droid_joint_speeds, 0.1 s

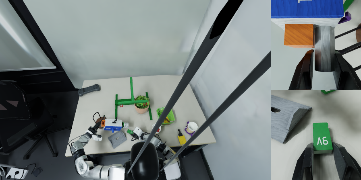R joints -33 -20 41 -1 26 34 11, 294 54 9, 47 73 -50, 84 -54 0, 26. L joints -21 74 1 38 59 -61 20, 332 294 146, 84 -48 -27, -7 39 -92, 24. Camera -59 41 1023, 62 -3 -78, -6 -100 -1

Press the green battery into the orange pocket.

[0.01, 0.00, -0.01, -0.04, -0.03, -0.06, -0.03, 1.00, 1.16, -0.04, 0.71, -1.71, -0.29, 1.07, -0.74, 1.00]
